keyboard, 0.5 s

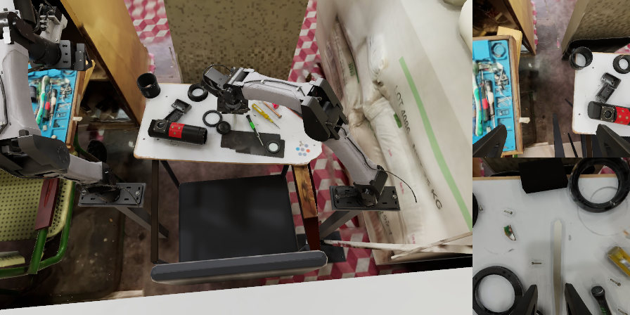R -30 862 606, -2 90 43, 100 5 -5, 29. L -464 599 574, 2 87 50, 100 -1 -2, 92. Camera 908, -2 90 43, 100 2 0

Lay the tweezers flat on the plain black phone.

R> a1 f1 x1
